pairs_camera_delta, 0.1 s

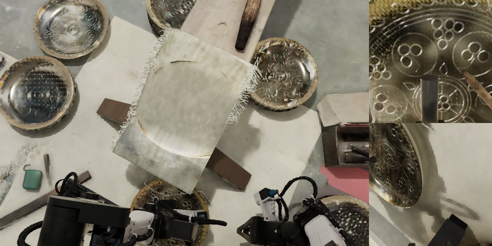R 165 302 858, -61 23 76, 78 35 52, 22. L -34 278 925, 21 18 96, 7 98 -20, 11. Camera 1039, 0 -22 -98

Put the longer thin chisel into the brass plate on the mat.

R: position x=+0 y=+0 z=+0 grip=+1 | L: position x=+13 y=+5 z=+11 rotation rx=-1.1 ry=+3.3 rz=+1.7 grip=-11
